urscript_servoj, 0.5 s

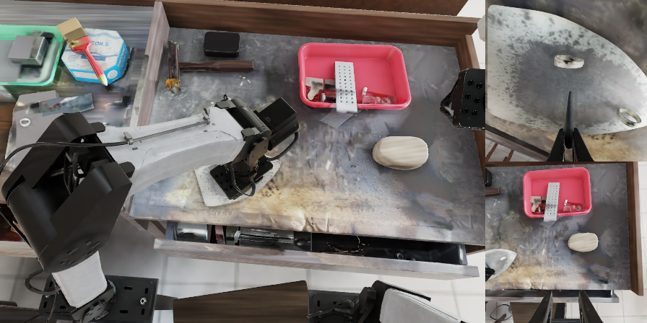R joints -13 76 97 -84 -7 -11, 273 -293 309, 47 2 -88, -1 -100 -3, 28. L joints -47 109 74 -54 0 -88, 235 -2 37, 1 -1 -100, 66 -75 2, 9. Camera -1 -10 705, 40 1 -92, 7 -100 1
servoj([-0.2270, 1.3273, 1.7010, -1.4655, -0.1236, -0.1851]) # right
rq_move(179) # right
servoj([-0.8225, 1.8973, 1.2844, -0.9373, 0.0050, -1.5433]) # left
rq_move(230) # left

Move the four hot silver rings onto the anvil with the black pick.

rq_move(178) # right
servoj([-0.6138, 1.7073, 1.3825, -1.2757, 0.0309, -1.2911]) # left
rq_move(255) # left
